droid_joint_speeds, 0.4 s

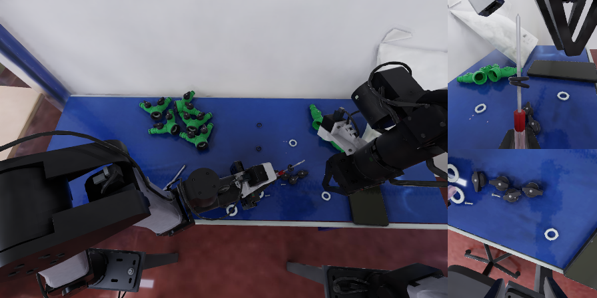R joints 19 78 61 -72 -9 -1, 198 -205 119, -4 17 -98, 36 -92 -17, 36. L joints -59 117 31 80 9 8, 218 -89 78, 38 -92 -13, -92 -37 -13, 10. Camera 58 0 549, 43 6 -90, 7 -100 -4

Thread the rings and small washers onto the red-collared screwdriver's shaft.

[0.02, 0.00, -0.40, 0.39, 0.22, 0.01, 0.61, 0.00, 0.00, 0.00, 0.00, 0.00, 0.00, 1.00]
